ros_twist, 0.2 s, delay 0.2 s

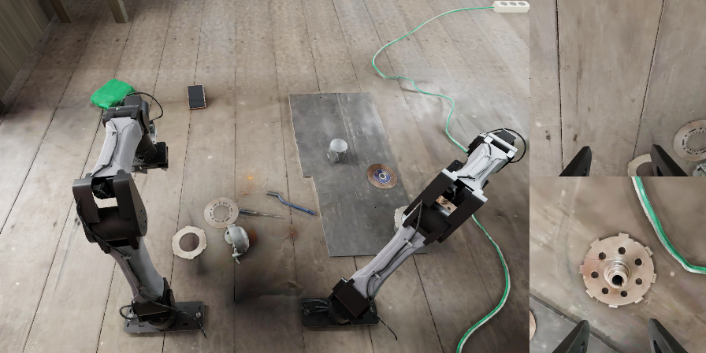R 318 -613 88, 15 -18 -97, -77 -64 0, 54. L 385 281 128, 14 2 -99, 13 -99 0, 54. Camera -154 -9 891, 55 -3 -83, -3 -100 2

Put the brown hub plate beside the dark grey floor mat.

right_twist: {linear: {x: 0.001, y: -0.003, z: 0.008}, angular: {x: 0.00, y: 0.00, z: 0.00}}
right_gripper: {position: 0.055}
left_twist: {linear: {x: 0.000, y: 0.000, z: 0.000}, angular: {x: 0.00, y: 0.00, z: 0.00}}
left_gripper: {position: 0.055}
